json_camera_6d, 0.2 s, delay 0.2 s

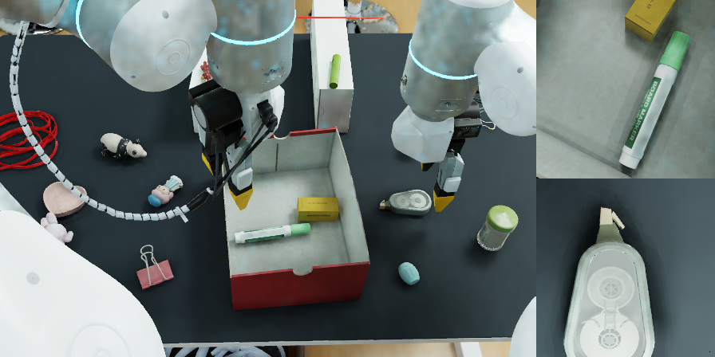R 271 13 1007, -1 62 78, -10 -78 62, 73. L -57 12 871, -1 62 79, 55 66 -51, 62. Camera 843, 1 -62 -78
{"right": {"position": [0.271, 0.013, 1.007], "rotation": [-0.995, 0.067, -0.069, -0.095, -0.779, 0.619], "gripper": 0.073}, "left": {"position": [-0.057, 0.012, 0.871], "rotation": [0.837, -0.425, 0.344, 0.547, 0.663, -0.512], "gripper": 0.062}}

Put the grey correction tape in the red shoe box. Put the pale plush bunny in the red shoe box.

{"right": {"position": [0.271, 0.012, 1.007], "rotation": [-0.995, 0.066, -0.070, -0.095, -0.779, 0.620], "gripper": 0.073}, "left": {"position": [-0.162, 0.044, 0.876], "rotation": [0.499, -0.675, 0.544, 0.866, 0.403, -0.295], "gripper": 0.063}}
